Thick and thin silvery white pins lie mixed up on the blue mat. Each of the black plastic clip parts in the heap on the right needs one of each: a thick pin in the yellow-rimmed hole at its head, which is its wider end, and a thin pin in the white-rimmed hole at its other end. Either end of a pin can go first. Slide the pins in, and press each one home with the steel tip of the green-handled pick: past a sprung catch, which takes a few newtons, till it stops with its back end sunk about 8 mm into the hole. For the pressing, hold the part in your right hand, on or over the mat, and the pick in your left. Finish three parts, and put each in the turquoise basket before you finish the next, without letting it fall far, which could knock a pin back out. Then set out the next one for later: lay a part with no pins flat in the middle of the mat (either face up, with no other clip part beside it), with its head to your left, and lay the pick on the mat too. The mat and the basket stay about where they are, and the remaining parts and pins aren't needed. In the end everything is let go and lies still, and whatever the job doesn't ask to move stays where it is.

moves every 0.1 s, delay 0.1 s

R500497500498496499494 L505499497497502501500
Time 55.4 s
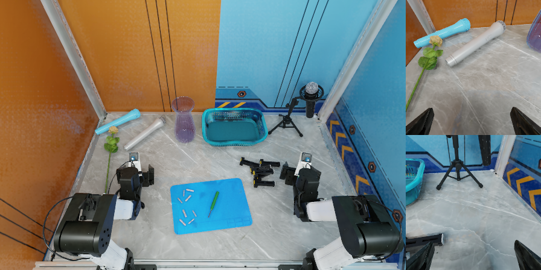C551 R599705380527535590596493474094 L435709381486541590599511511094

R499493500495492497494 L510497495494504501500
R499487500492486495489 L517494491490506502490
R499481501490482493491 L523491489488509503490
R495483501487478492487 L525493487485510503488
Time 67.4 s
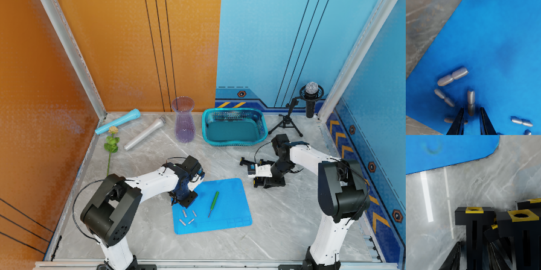C551 R567724368475597501505500600032 L486724349509599509576499436019

hold
hold
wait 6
R500500500500500500468 L500500499500500500481
R500500500500500500468 L500500499499500500481
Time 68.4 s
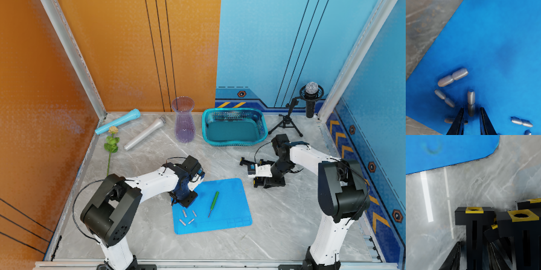C551 R567724368475597501505500600024 L486724349509599510576499436013

R500500500500500500485 L500500499499500500494
R500500500500500500485 L500500500499500500494
R500500500500500500485 L501500500499500500494
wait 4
R500486500 L501493501
R500472500 L501486501
R498453500501500500490 L508467500501501499494
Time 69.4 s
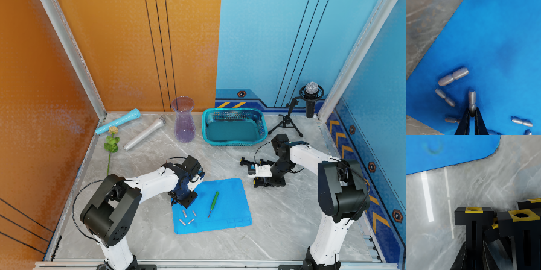C551 R567723368476597500505501600016 L485723349509599509576500436007

R497438500503500501490 L514451498
R495445498508498502490 L525450495
R494460496512496504490 L532460490
R493477493513494504490 L531475485498500502494
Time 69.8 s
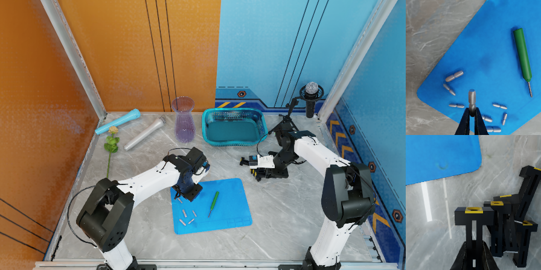C551 R566708370474597506505496600016 L492709351512598513575499434007

R491487494514493505490 L529482485497499503494
R489488500517492505490 L529486488497498503494
R488485505519492506490 L529486490498498503494
R485482508523490507490 L528489497499498503494
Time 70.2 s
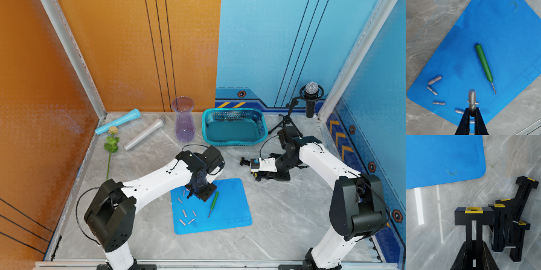C551 R565706367470595513501486599016 L505701346514598512574497432007

R483481509526489508490 L526492505499498504494
R481481508528489508490 L514499507499497504494
R480480510530488509490 L503504504499498505494
R479480513531488509490 L496505500500498504494
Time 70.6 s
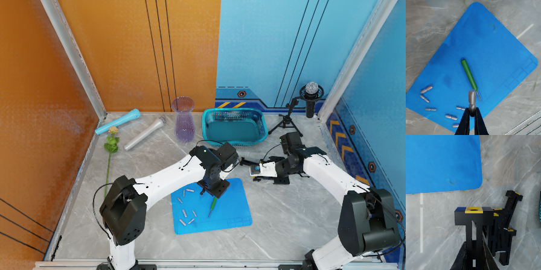C551 R561704365463589527494469595016 L514697347515598511574496433007

R479480514532488509490 L497504500500499504494
R477480515532488509490 L498504501500499503494
R477480514533489510490 L498504501
R476479515533489510490 L499504501
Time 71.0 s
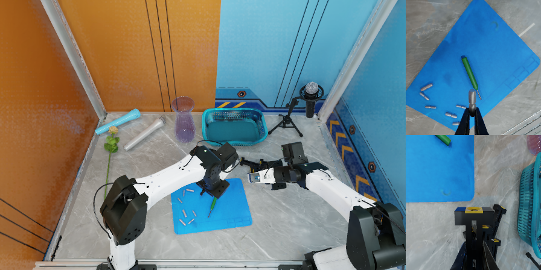C551 R556703365453578541488448585016 L513698347514598511575497434007

R476478515534489510490 L499504501
R475476516535489510490 L499504501
R475474515536489511490 L499503502
R475472514537489511490 L499503502
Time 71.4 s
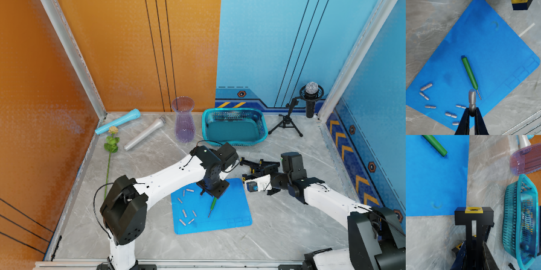C551 R551705366443564552485430570016 L513698347514598511575497434007

R475471514537489511490 L499503501
R475473513536489511490 L500503502
R476473512536489510490 L500503502
R477471510537489511490 L500503502
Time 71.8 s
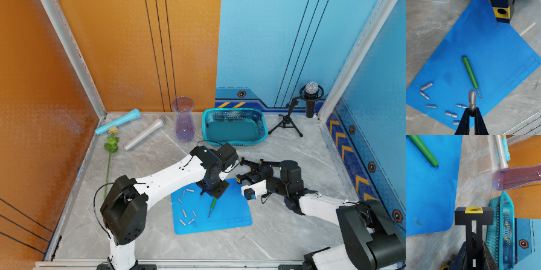C551 R545706367433545558486415550016 L513698347513599511575497434007

R478467508538490511490 L500503502
R476466503536489511490 L500503502
R474464499534489510490 L500503502
R480463498528492509490 L501502502
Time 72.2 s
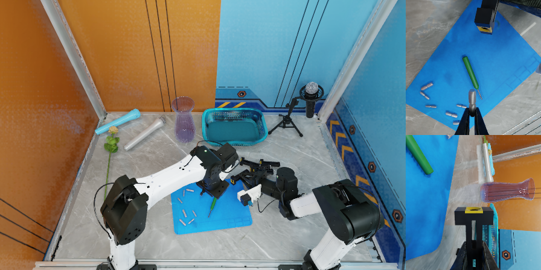C551 R538707368424527559489405529016 L513698347512599511575498434007

R484467495522494507490
R488471494516496505490
R488478492512496504490
R490484492509497503490
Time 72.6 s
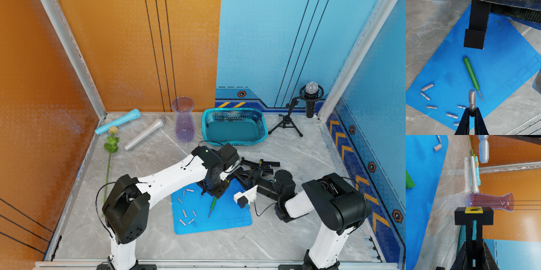C551 R532702367418515556492401514016 L513699347512599511575499434007

R492486493507498502490
R493488494506498502490
R493489494506498502490
R493489494506498502490
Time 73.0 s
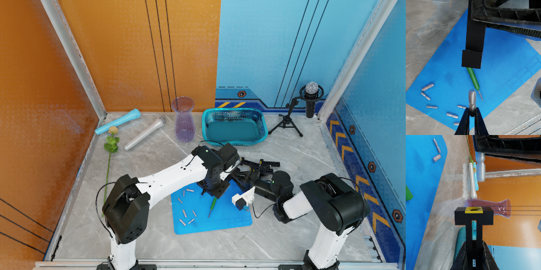C551 R529701365416513553492401512016 L513698347511599511575499434007

R495489496506499502490
R498489498506500502490
R500489499506501502490
R500489500506501502490
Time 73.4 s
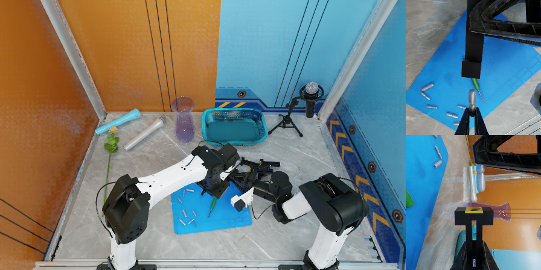C551 R528701364415513551492401512016 L513698347511599511575499434007

R500489500506501502490
R500489500506501502490
R500489500506501502490
R500489500506501502490
R500490500505501501490
R501493500504502501490
R501495500503502500490
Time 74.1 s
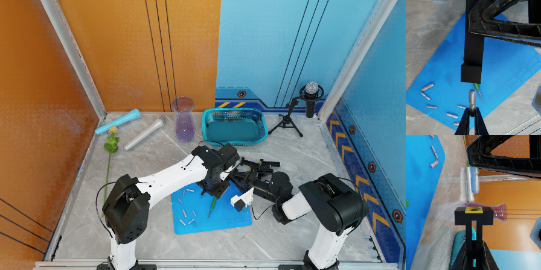C551 R528699364414511551493401509016 L513698347511599511575499434007

R502495501
R502496502
R502496502
R502496502
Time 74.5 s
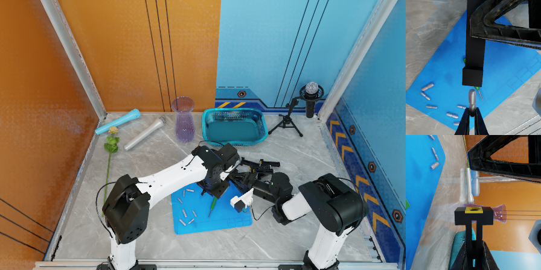C551 R527699363414510550493401508016 L513698347511599511575499434007

R502496502
R502496502
R502496502
R502496502
R502496502
R502496502
R502496502
R502496502
R502496502
R502496502
R501496501
R501496501
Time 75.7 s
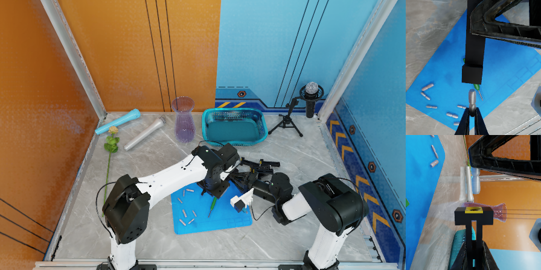C551 R528699364415510552493401508016 L513699347511599511575499434007

R501495501
R500495500
R498496499501499501490 L499499500
R496496497 L499498500501500500494
R494496496501498501490 L500498500
R493497495500497501490
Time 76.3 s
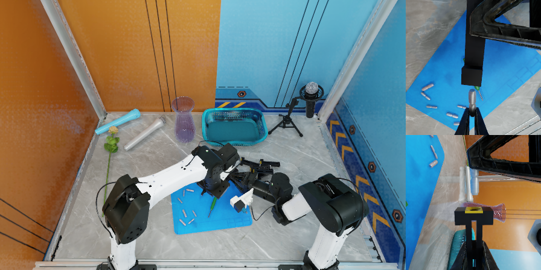C551 R527699363415510551493401508016 L513698347511599511575499434007

R496497497
R498497499 L499498500
R499497500
R499497500
R499497500
R499497500
R499498500
R499498500
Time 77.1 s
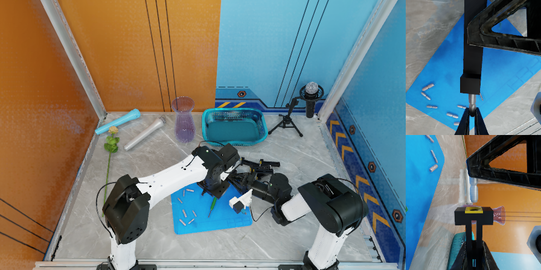C551 R526699362414510550493401507016 L513698347511599512575499434007

hold
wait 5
R497499497
R494499495501498500490
R492500493501497500490
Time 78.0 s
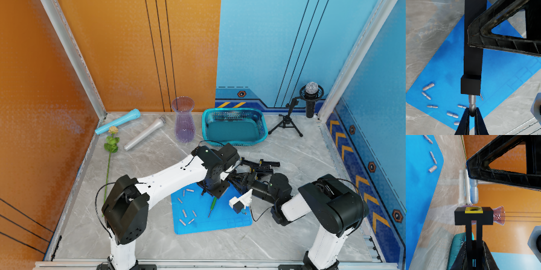C551 R525698362414509549494400507016 L513698347512599512575499434007

R492501493500497500490
R492501493500497500490
R492501493500497500490
R492501493500497500490
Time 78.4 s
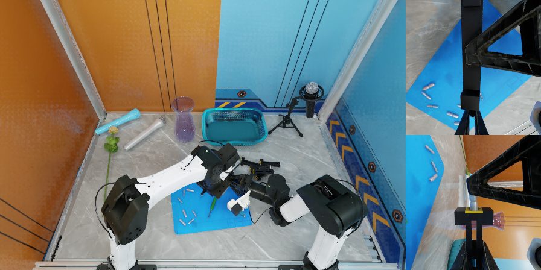C551 R523698359412509546493400507016 L513698347511599512575499434007

R492501493500497500490
R493501493500497500490 L502499503501500498494
R494501492500496500490 L505498506502500497494
R495501493500496500490 L507497507503500497494
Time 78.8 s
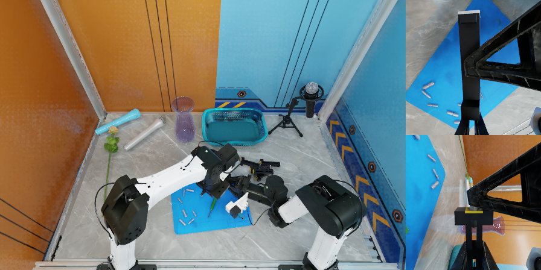C551 R521698357411509544493400507016 L512698347511599512575499434007

R494501491500495500490 L510496509504500496494
R493501489500494500490 L513495512505500494494
R493501488500493500490 L513495514506500494494
R492501486500492500490 L516493516507500493494
R490502483499491500490 L519491518508500492494
R490502483499490500490 L519491519509500491494
R489502480499489500490 L521490522510500490494
R488502478499488500490 L523489524511500489494
R488502477499487500490 L525487525511500489494
R487502475499486500490 L527486527512500488494
R486502473499485500490 L529485529513500487494
R485502471499484500490 L530484531514499486494
R485502472499484500490 L530484531514499486494
R485502472499484500490 L530484531514500486494
R485502472499484500490 L530484531514500486494
R485502472499485500490 L530484531514499486494
R485502472499485500490 L530484531514499486494
R485502472500485500490 L530484531514500486494
R485502472500485500490 L530484531514500486494
R485502472500485500490 L530484531514500486494
R490501480500489500490 L523488523510500490494
R494501488501493500490 L516492515507500493494
R498500496501497500490 L509496507503500496494
R502500503502501500490 L502500499500501500494
R503500503 L502500500500501500516
R503500504502501500490 L502500501500500500516
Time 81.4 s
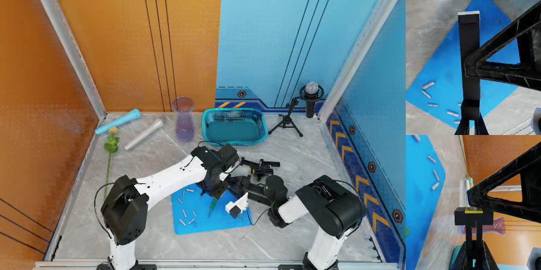C551 R520698357410510543493401508016 L512698347511599512575499434008

R511500510502504500490 L501500502500500499513
R518500517502507499490 L502500501
R530500526501511499490 L499498499
R537500530501514499490 L497497496
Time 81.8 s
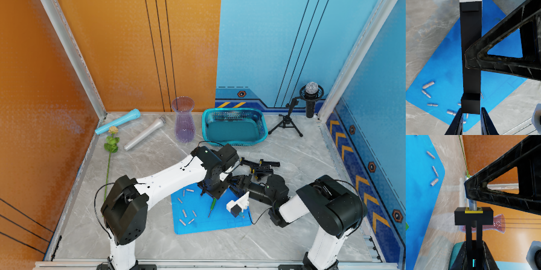C551 R523698360412509546494401508016 L512698347511599511575499434021

R532500526501512499490 L497497496
R533501524501512499490 L494498493
R535501524501512499490 L491502490501502498500
R534501522501512499490 L491503491
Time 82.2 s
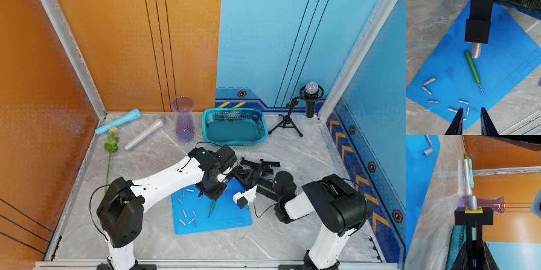C551 R533698367418509557495401509016 L510698345511599512575499434021

R522501515488509509490 L488509488503504496500
R511502507476507519490 L486515486505506494500
R505502504468506525490 L483520483505507494500
R505502504463506529490 L485519484506508493500
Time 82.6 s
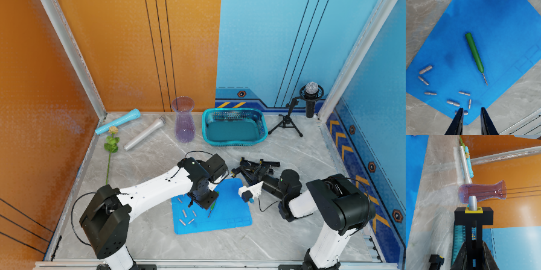C551 R539698371422509562505402521016 L502702338511599512574500433021

R505502504459507532490 L489519487507509491500
R505502504460507532490 L489519487507509491500
R505502504459507532490 L493518490505509493500
R505502504461506531490 L499516495504507495500
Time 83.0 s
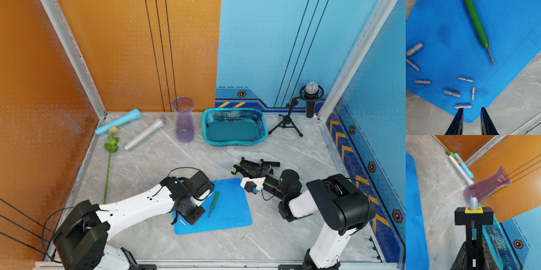C551 R539698371422510562529418550016 L494709331515598515571500429021

R505502504464506528490 L502515497502506496500
R505502504469505524490 L502513497501505497500
R505502504472505522490 L503511498499505499500
R505502504475505519490 L505509500498504499500
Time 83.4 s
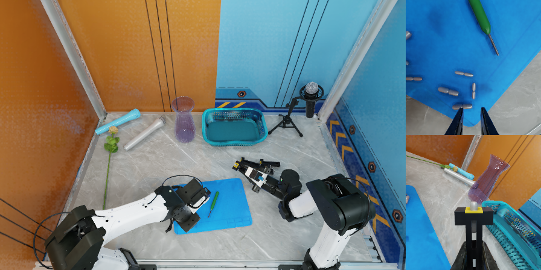C551 R539697371422510562550451571016 L490714328517597516568501426021

R505502504478505517490 L506509500498503500500
R505502504480504516490 L504512499496503501500
R505501504481504515490 L503514498496503502500
R505501504482504514490 L502515498495502502500
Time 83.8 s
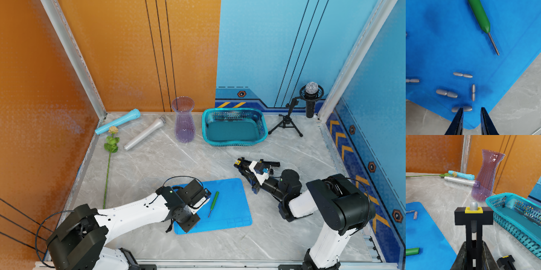C551 R539697371422511562559478578016 L490716328516597516566501425021

R505501504485504512490 L502513498496502502500
R505501504472505522490 L503510499497502501500
R505501504459507532490 L503507499497502500500
R505501504448508541490 L504506499498502500500
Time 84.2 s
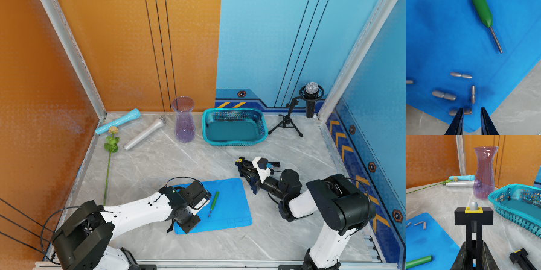C551 R539697371422511561562501579016 L490718328514598513566501425021

R505501504443509545490 L503506499498502500500
R505500504441509548490 L503506499498502500500
R505500504440509549490 L503506499498502500500
R505500504439509549490 L504506499498502500500
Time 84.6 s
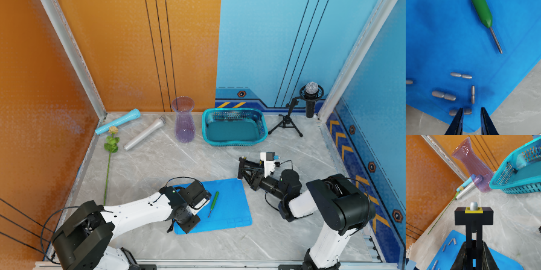C551 R539697371421512561550569552016 L490718328514598513566501425021

R505500504439509549490 L503506499498502500500
R505500504456507536490 L503505499
R505500504474505522490 L503503499
R505500504488504511490 L503503499
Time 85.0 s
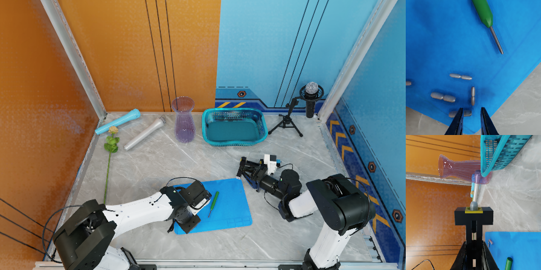C551 R539697371421511560518598506016 L490719328513598513566501425021

R505500504495503505490 L503503499
R505500504499502502490 L503503499
R505500504 L503503499
R505500504 L503503499
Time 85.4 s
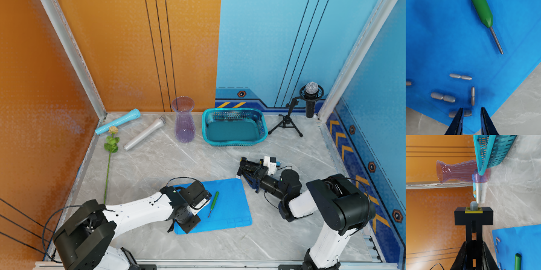C551 R539697371421511560508599493016 L490719328513598513566501425021

R505500504 L503502499
R505500504502502499490 L502501500
R504500503502502499490
R502500502
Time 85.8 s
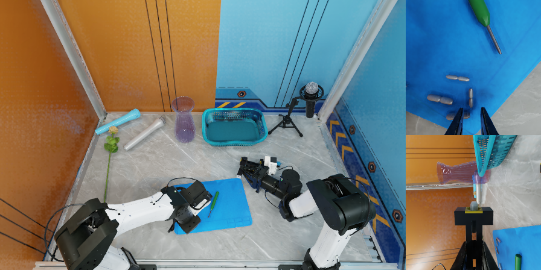C551 R540697372421511561508599493016 L490720327513598512565500424021

R502500502
R502500502
R502500502
R502500502
R502500502
R502500502
R502500502
R502501502
hold
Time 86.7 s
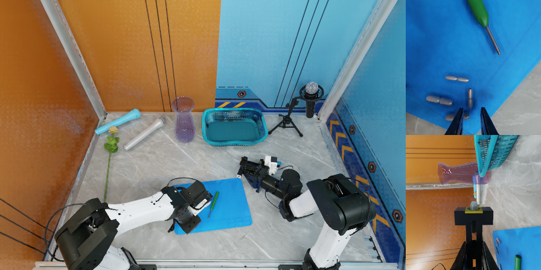C551 R540697372421510561508599494016 L490720327514598511565500424021

hold
hold
hold
L501500502500500500495
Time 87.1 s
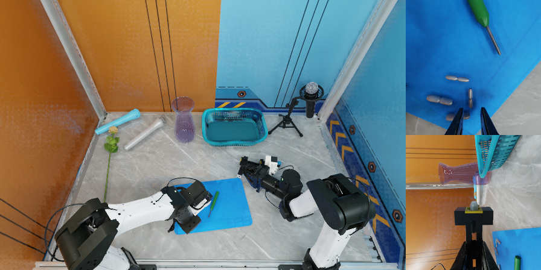C551 R540697372422510561509599495016 L490720327514598511565500424021

L501500504499500500495
L500502503
L501503502499500501500
L500504499499501502500
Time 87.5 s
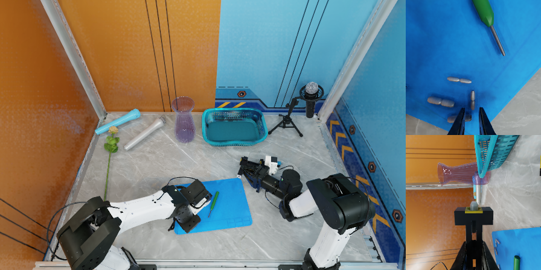C551 R540697372422510561509599494016 L490721328513599510565499424017

L500506499498501502500
L500505499498501502500
L500504499
L500504499499500502500
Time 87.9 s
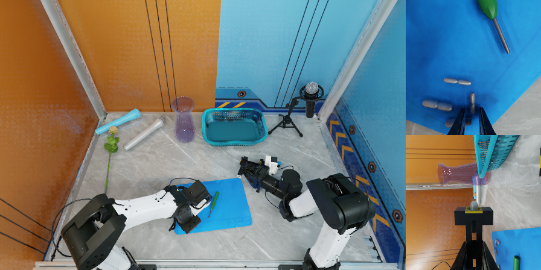C551 R540697372422510561509599494016 L489723327510599508565499424017

L499504499498500502500
L499506498498500503500
L500500500500500500500
hold
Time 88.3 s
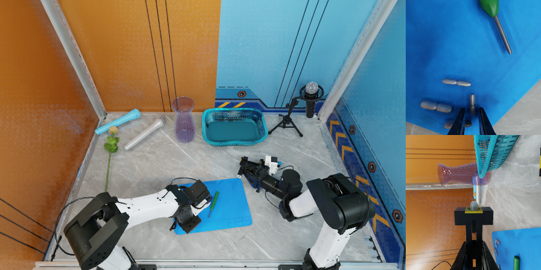C551 R540697372422510561509599494016 L489724327509599507565499424017

hold
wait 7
R499500499500505500490 L500500500500500500483
R499500499500510500490 L500500500500500500483
R498500498500517500490
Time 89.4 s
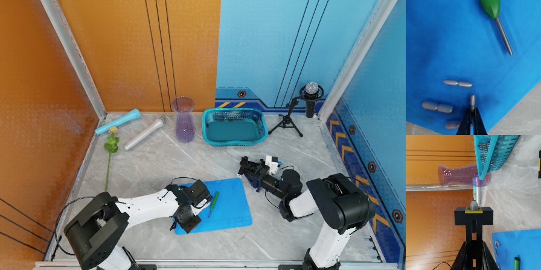C551 R541697373424510564509599495016 L489723328509599507565499424004

R498500495499522501490
R501497497500527501490
R505493500501530502490
R509491503502533502490 L500492499
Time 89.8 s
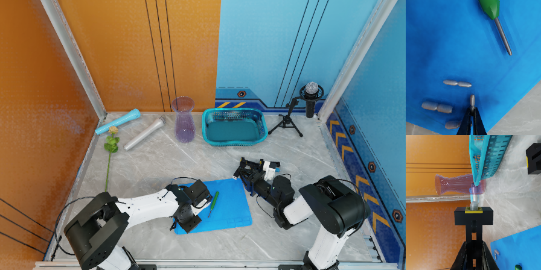C551 R537699371436513575510599492016 L490723328509599507565499424004

R512493502502534502490 L499485499
R515494502501526502490 L505471504500498500497
R516494503501518502490 L509460507501496499497
R514495503501511503490 L511455508501495499497
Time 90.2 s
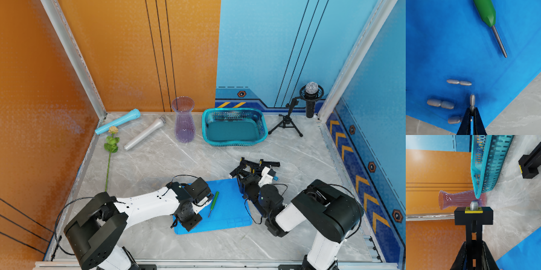C551 R536699371454512588509599491016 L490721328509599507565499424004

R508495501501506503490 L514462511501494500497
R504495499500503503490 L517470514499493501497
R502497498 L520476517499493502497
R501497498 L513487511498494503497
